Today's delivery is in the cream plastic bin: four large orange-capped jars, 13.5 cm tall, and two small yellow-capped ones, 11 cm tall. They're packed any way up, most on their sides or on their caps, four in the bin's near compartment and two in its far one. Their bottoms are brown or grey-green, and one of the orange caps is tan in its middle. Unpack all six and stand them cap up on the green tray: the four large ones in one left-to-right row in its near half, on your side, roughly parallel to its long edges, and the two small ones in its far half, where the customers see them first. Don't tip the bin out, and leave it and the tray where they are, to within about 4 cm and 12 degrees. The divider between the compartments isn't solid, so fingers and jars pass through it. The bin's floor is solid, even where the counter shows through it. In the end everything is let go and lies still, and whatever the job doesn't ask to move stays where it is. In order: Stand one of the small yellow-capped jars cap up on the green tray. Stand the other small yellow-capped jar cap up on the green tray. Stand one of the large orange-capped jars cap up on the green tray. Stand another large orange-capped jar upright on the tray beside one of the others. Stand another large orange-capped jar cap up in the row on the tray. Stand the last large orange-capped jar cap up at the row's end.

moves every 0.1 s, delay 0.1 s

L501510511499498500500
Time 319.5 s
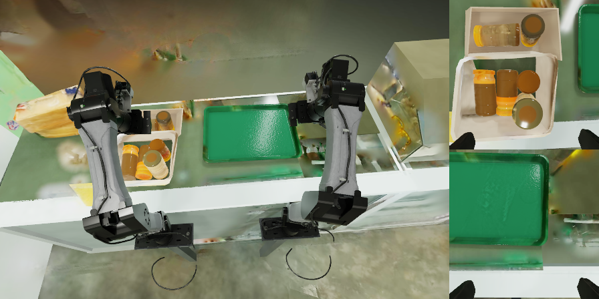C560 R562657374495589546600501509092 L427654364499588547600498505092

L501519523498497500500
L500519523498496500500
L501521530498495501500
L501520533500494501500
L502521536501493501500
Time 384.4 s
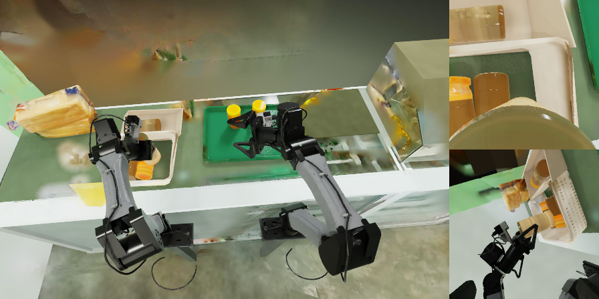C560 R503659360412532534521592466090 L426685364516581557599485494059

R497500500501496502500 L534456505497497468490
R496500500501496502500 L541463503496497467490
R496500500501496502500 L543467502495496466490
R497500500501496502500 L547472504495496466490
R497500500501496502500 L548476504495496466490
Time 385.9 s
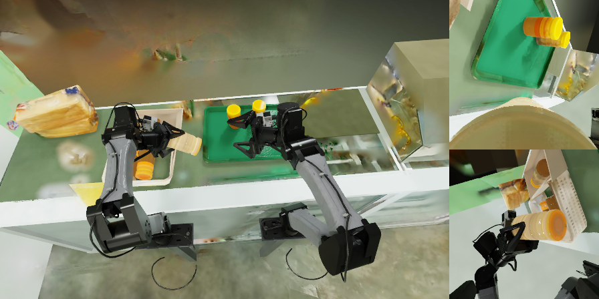C560 R503659360411532533520592466090 L459677367569558543543419540059

R497501501500497502500 L534464498498502466490
R498502502 L531464497497503467490
R498503502 L528464495496504468490
R499503502 L526463495496504470490
R499504502 L520463494500505476490
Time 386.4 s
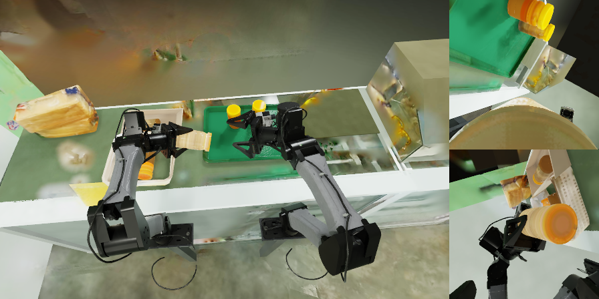C560 R503658360410531532520592467090 L468676368581542542514418555059

R499504502 L518463493500506476490
R499504502 L517462493500506475490
R499504502 L515465491499507476490
R499504502 L513466490499507478490
R499504502 L510465491504508483490
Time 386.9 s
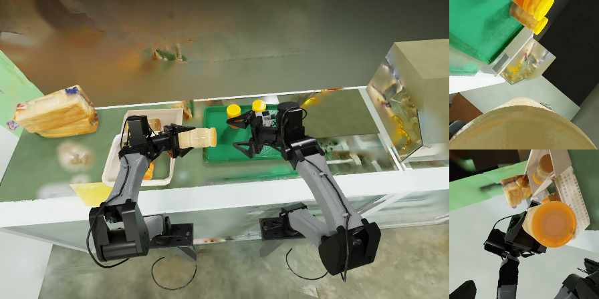C560 R503658360410530531520592467090 L472675368586529543492426566059

R500504501 L508466490508509488490
R500502501 L507471491509509492490
L506476492508508494490
L506480493507507496490
L506480492508508496490
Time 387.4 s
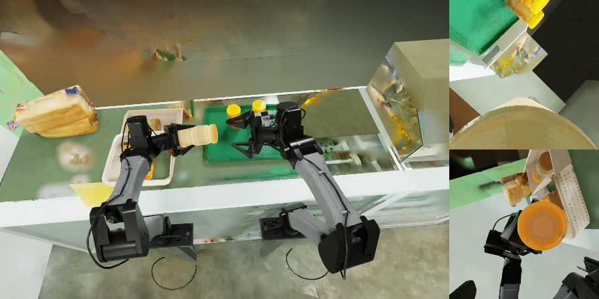C560 R502659360409530530520592467090 L472673369587523543484430570059

L506480492509508496490
L506480492509508496490
L506480492509508496490
L506480492509508496490
L506480492509508496490
L505481492508507496490
L505482492508507497490
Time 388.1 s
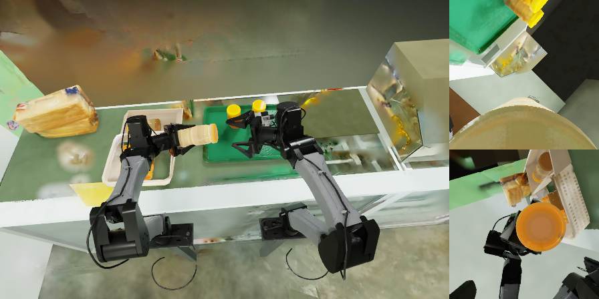C560 R502659360410530530520592466090 L473673369588522543484430569059

L505482492508507497490
L505482492507507497490
L505482492507507497490
L505482492508507497490
L505482492508507497490
L505482492507507497490
L505482492507507497490
L505482492507507497490
L505482492508507497490
R495508504 L505482492508507497490
R491517509498501500500 L505483493507507497490
R486522512 L504484494507506497490
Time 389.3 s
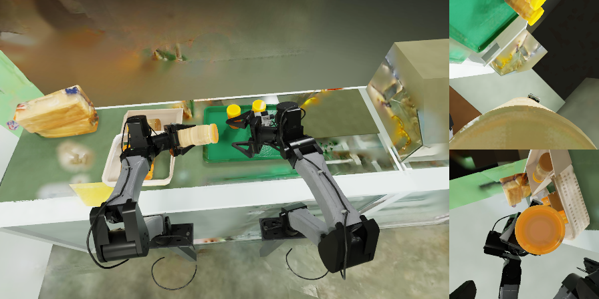C560 R502660361409530530520592467090 L473673369588522542484430569059

R482520513499502502500 L504484494507506498490
R478515516501503503500 L504484494507505498490
R475513519502504503500 L504484495507505498490
R472503522504504503500 L504484495507505498490
R470494523505505504500 L504484495507505498490
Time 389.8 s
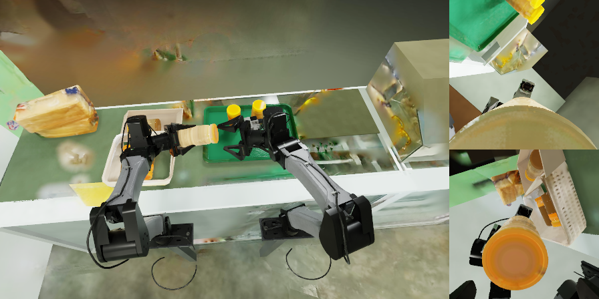C560 R494670363408530526520591465090 L473672368589521541484430569059

R472491521506506504500 L503484495507505498490
R474490520505506503500 L503484495507505498490
R478490518504506503500 L503485495507505498490
R481489518503506503500 L503486496507504499490
R483487517504506503500 L502486497507504499490
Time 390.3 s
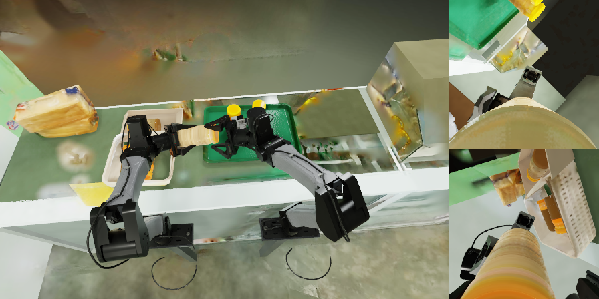C560 R483674367408529526519592466090 L473672368589520540485430570059

R483486516504506503500 L502486497507504499490
R490487512503505503492 L502486497507504499490
R496487508503504502492 L502486497507504499490
R499486507502504502484 L502486497507503499490
R499488506501504501484 L502487498506503499490
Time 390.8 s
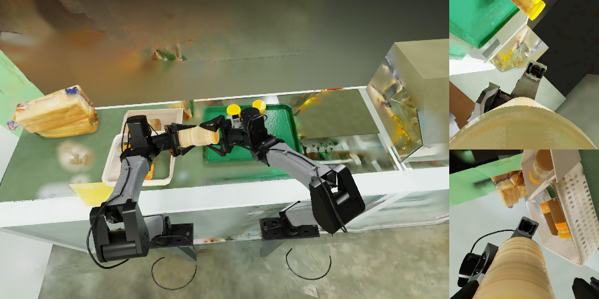C560 R479674369408527527518593468081 L474672368590520540485429569059

R499491505500504501484 L501487498506503499490
R500495504499504500484 L501487498506502499490
R500497504498504500484 L501487498506502499490
R501500503497504499484 L501487499506502499490
R501500502497504499484 L501487499506502499490
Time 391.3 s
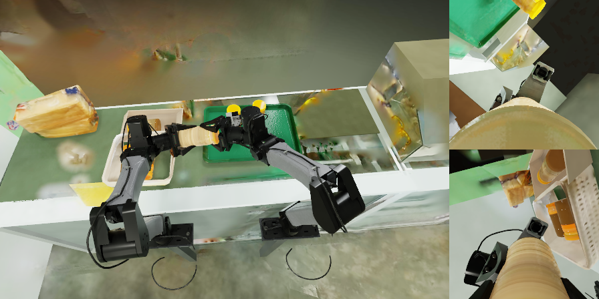C560 R479671370407524528516594471059 L474672367590520539485429569059

R501500502497504499492 L501487499506502499490
R501500502497504499492 L501487499506502499490
R501500502497504499492 L501487499506502499490
R499493504499504500490 L499493500503501500532
R497486505501504502490 L498499501501499501532
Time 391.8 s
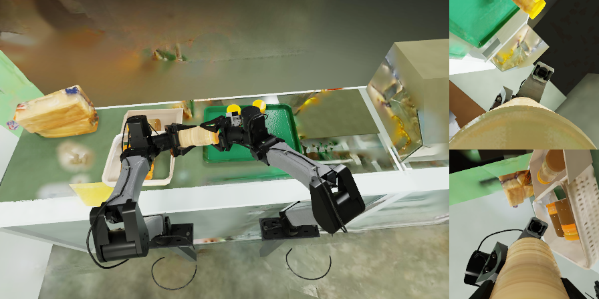C560 R479672370407525528516594470059 L474671367590519539486428568064

R497484505503503503490 L489506499496497501520
R494475503506500505490 L479523499487493502500
R500458505513498506490 L473528496482493501500
R507443507519497505490 L471528491480493500500
R507439508521497506490 L480529490480495499500
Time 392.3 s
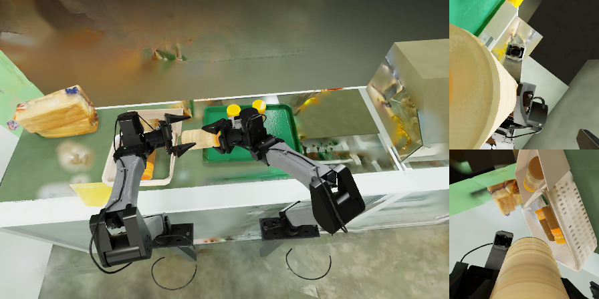C560 R481677370411533530521590463059 L470663366591514540486421559089

R512447512520497502490 L484532489479496498500
R517460513517498498490 L486531488478497497500
R518470512513498495490 L485529490479496497500
R522477511511497491490 L485529490479496499500
R525481512510497489490 L485531488479496502500
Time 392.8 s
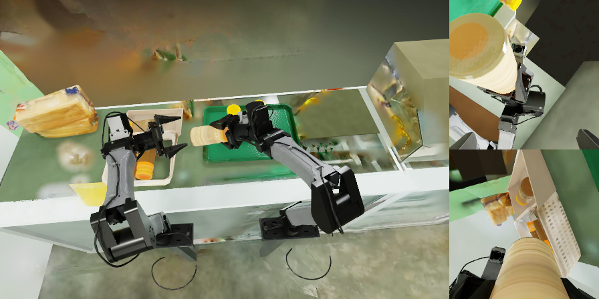C560 R489678375416543534530588464058 L463662364590514542484421560089

R521480512510497490490 L487531489478497502500
R524486513508498488490 L486532488479499506500
R527492513506498485490 L484534487480500509500
R524491512506498487490 L486534487479500510500
R529492514506498486490 L486537486480503513495
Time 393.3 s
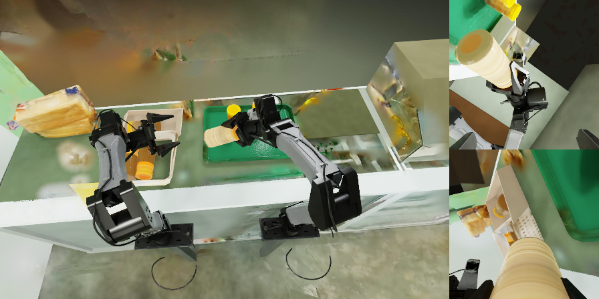C560 R501682378427559534547579462058 L457661366588518544488419558089

R531493513505498485490 L485538487480505516495
R526491513505498487490 L485538489479505515500
R529492514505498485490 L486541487479507517495
R532494513504498484490 L489543484479508518495
R529492513504498486490 L490541484479508516500
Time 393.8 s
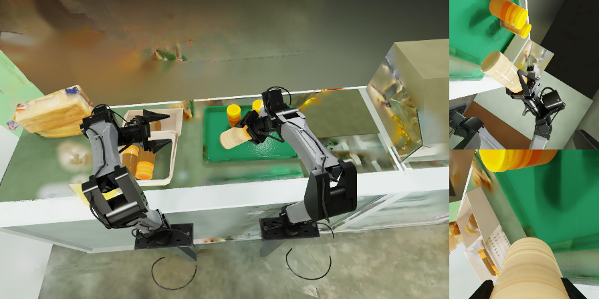C560 R514687381443575533563566458058 L451664369584534543506416554082

R534494514503499485490 L489543482479509517500
R536495513503499483490 L488545481479510518500
R533494513503498485490 L489544480478509516500
R536494513502499484490 L488544479479510517500
R539495513501499483490 L488545478479510518500
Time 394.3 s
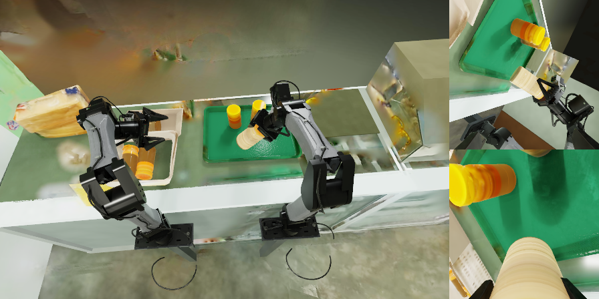C560 R528691384462587531575549455058 L446669372577550539528418550081

R536494513501499484490 L489543477479510517500
R539495512501499482490 L488544476479511517500
R542496512500499480490 L486545476480512519500
R538495511500499482490 L487544475480511517500
R542495512500499480490 L485545473480512519500
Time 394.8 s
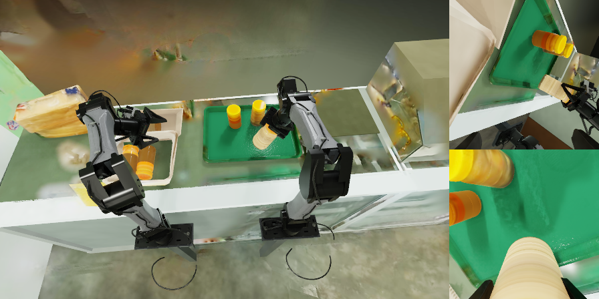C560 R542694387482594528583530453058 L441674374568565535549425545081

R545495511499500477490 L482546473481514522500
R535493510500500482490 L485542474480511518500
R536494513501500482490 L482543473481512520500
R537494516502500482490 L479545473481514522500
R536502512500500483490 L476548470481516525500
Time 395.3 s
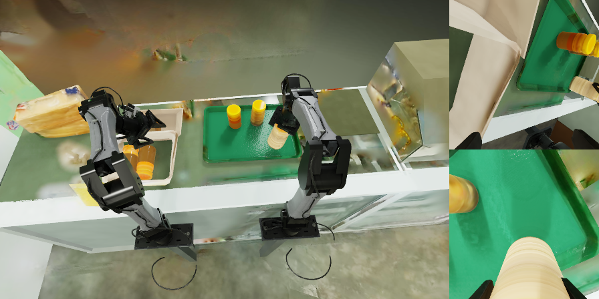C560 R555697390502597524587510452058 L437680374556578529568437537081

R534510508499500484490 L474551468481517527500
R521511507501500490490 L471549469482516528500
R509512507503500494490 L469549469483516528500
R506512507503500496490 L468551469483516529500
R507510508503500496490 L467551469483515530500
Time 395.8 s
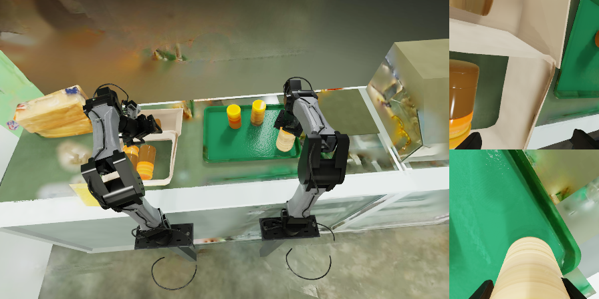C560 R562703391512597521588500452058 L429686375535590526588459523081

R507507505501500497490 L467550470484515530500
R505506500498500498490 L466548471485515531500
R504502499499499497531 L469553472485513527500
R504501499499499497531 L472558473483510524500
R504500499499500497520 L479550471482506518500
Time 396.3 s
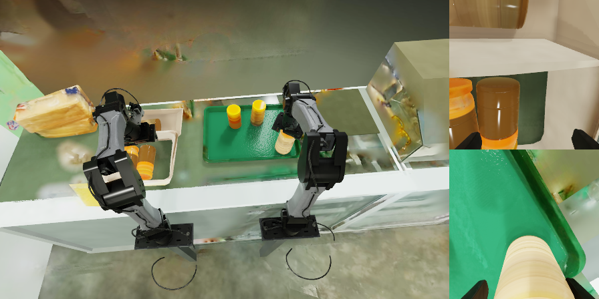C560 R562706391512597520588499452078 L421697377512596526599486507081

R505500499 L484539469481503513500
R504490498500500497500 L488527470482500509500
R502481497501500497500 L490522469483498507500
R500470494 L492523467482498506500
R498460492502500498500 L492524466481498506500
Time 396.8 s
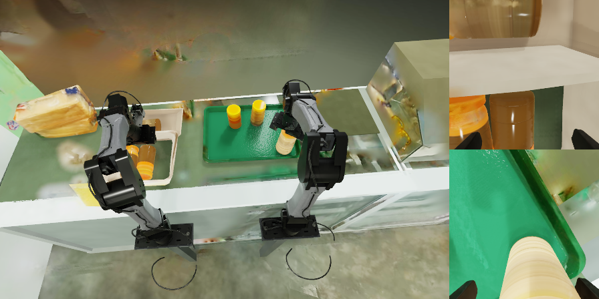C560 R562705391512597521588499452088 L418700379505595529600494503081

R490460484502501500500 L492524465481498506500
R485466478501502502500 L492524465481498506500
R482475475500503504500 L492524464481498506500
R485482478500503504500 L493524464480498506500
R485485483501503505500 L493524464480498505500
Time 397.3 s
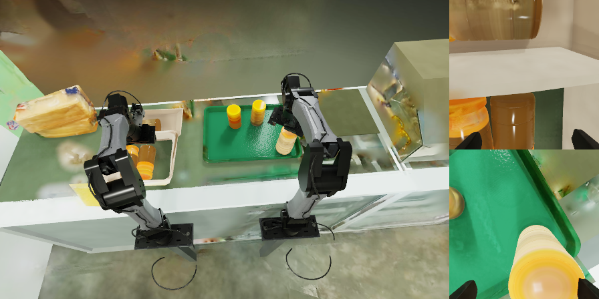C560 R558694389511596526588503452088 L418700379505595530600494503081

R484487486502502505500 L493524464480498506500
R484490487502502505500 L493524464480498506500
R486493488501502505500 L493524464480498506500
R487495488501502505500 L493524464480498505500
R488496488500502505500 L493524464480498505500
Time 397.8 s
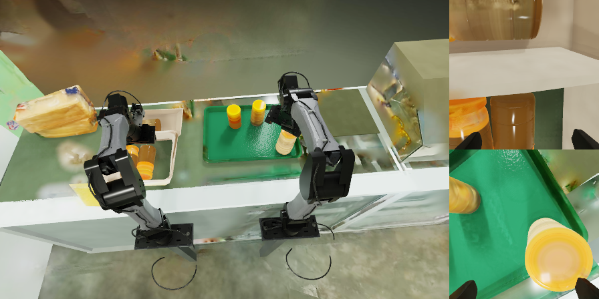C560 R553690387508595530587508451089 L418700379505595530600494503081

R488496489501502505500 L494524464481498505500
R491497490500501504500 L494524465481498505500
R494498491500501503500 L494524465481498505500
R496499493 L494524465481499504500
R497499494499500501500 L495523465481499504500
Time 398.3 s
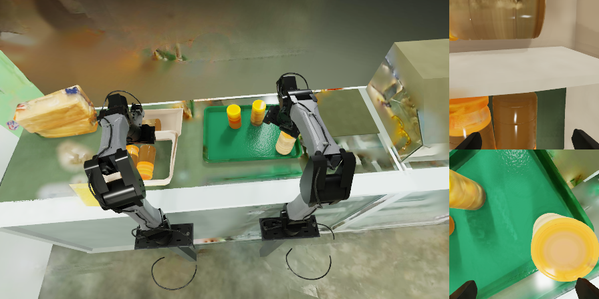C560 R551689386506595531586511450089 L417700379504595530600495504081

R497498494 L495523465481499504500
R497498494 L495523465481499504500
R497498494 L495523465481499504500
R497498494 L495523465481499504500
R497498494 L496523466482499503500
R497498494 L497520470484499502500
R498498495 L498515477487499502500
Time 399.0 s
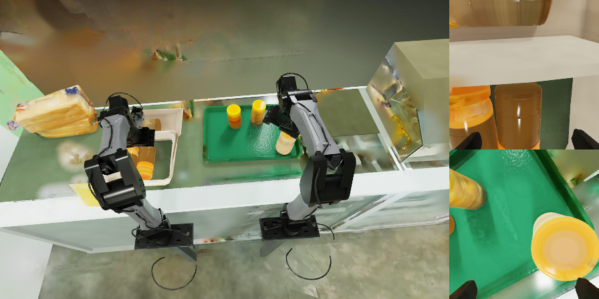C560 R551689386506595532586511450089 L417702376501597524600498504081

R499500495 L498511482490499501500
R500502496 L498510484490499501500
R500502496 L499510484491499501500
R500502497 L499510484491499501500
R500502497 L499509485491499501500
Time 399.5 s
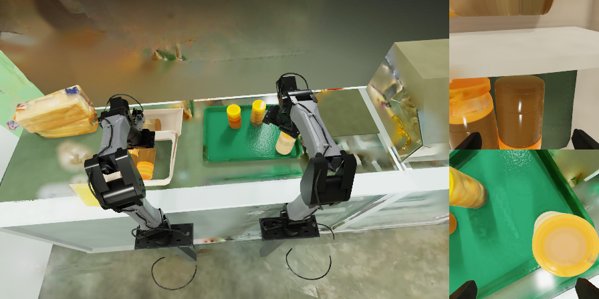C560 R551688385505595532586512450089 L416703375500598521600499504081

R500502497 L499509485491499500500
R500502497 L500509485491499500500
R500502497 L500509485491499500500
R500502497 L500509486492499500500
R500501498 L500509486492499500500
R500501498 L500509486492499500500
L499509486492499500500
L500509486492499500500
L499508487492499500500
L499507488493499501500
